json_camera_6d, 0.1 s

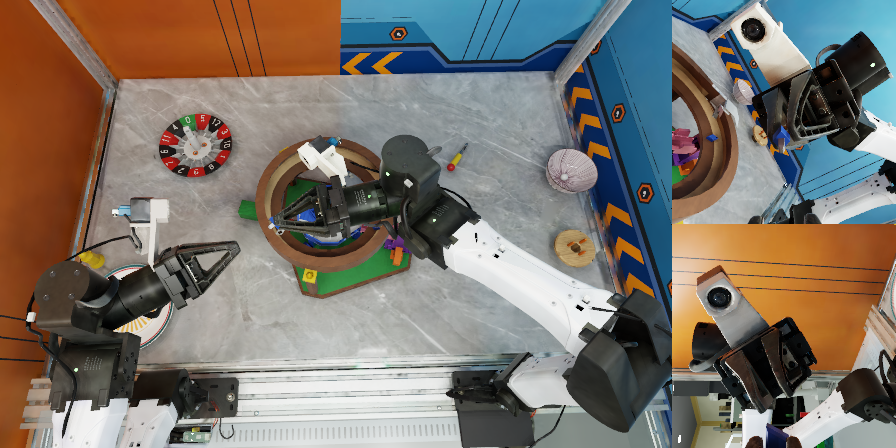R -73 -4 562, -97 23 -2, 5 27 96, 9. L -146 34 547, 87 -44 21, 30 13 -95, 18. Camera 837, 0 -36 -93
{"right": {"position": [-0.073, -0.004, 0.562], "rotation": [-0.226, -0.934, 0.277, 0.047, 0.273, 0.961], "gripper": 0.009}, "left": {"position": [-0.146, 0.034, 0.547], "rotation": [-0.387, -0.888, -0.247, 0.296, 0.134, -0.946], "gripper": 0.018}}

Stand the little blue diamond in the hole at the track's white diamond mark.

{"right": {"position": [-0.073, -0.004, 0.562], "rotation": [-0.226, -0.934, 0.278, 0.048, 0.274, 0.960], "gripper": 0.000}, "left": {"position": [-0.146, 0.033, 0.545], "rotation": [-0.387, -0.887, -0.252, 0.296, 0.140, -0.945], "gripper": 0.018}}
